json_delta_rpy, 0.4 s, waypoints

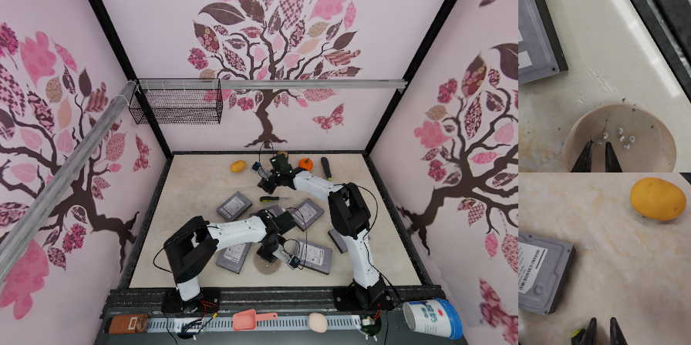R 460 54 88, 34 60 -72, 88 -48 2, 12. L 142 2 45, -11 -20 -97, -80 60 -3, 13. Camera -128 65 880, 64 -1 -77, -1 -100 0

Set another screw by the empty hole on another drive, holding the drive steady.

{"right": {"position": {"x": 0.0, "y": 0.0, "z": 0.5}, "rotation": {"roll": -0.1, "pitch": 0.0, "yaw": -0.3}}, "left": {"position": {"x": -1.9, "y": 6.0, "z": -18.0}, "rotation": {"roll": 2.1, "pitch": -0.1, "yaw": 0.0}, "grip": 0.13}}
